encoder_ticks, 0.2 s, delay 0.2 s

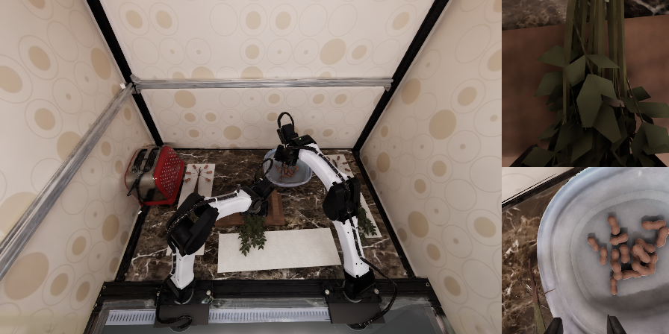R joints 25 135 133 -59 7 43, 533 -92 158, 50 9 -86, -29 -92 -26, 34. L joints -46 110 72 -34 -11 -37, 322 43 48, 34 -6 -94, -10 -99 3, 74. Camera -127 67 896, 64 -1 -77, -1 -100 0
2331,3584,3561,1381,2127,2536,34,1521,3300,2864,1663,1924,1630,74

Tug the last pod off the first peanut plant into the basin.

2331,3584,3561,1381,2127,2536,35,1519,3328,2867,1665,1911,1628,63
